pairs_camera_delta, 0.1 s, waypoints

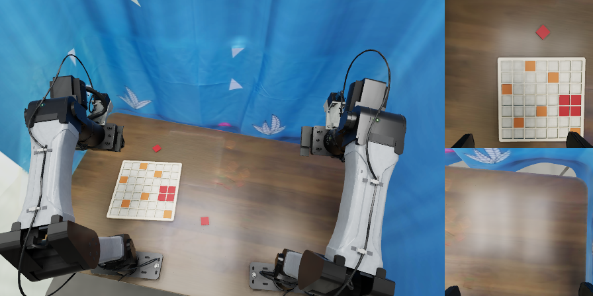R 251 -4 647, 2 11 99, 100 9 -3, 92. L -316 -14 713, 1 20 98, 100 4 -1, 72. Camera 836, 2 -55 -84

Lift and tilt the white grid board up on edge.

L: position x=-19 y=+32 z=+34 rotation rx=-3.9 ry=-1.7 rz=+1.5 grip=-8
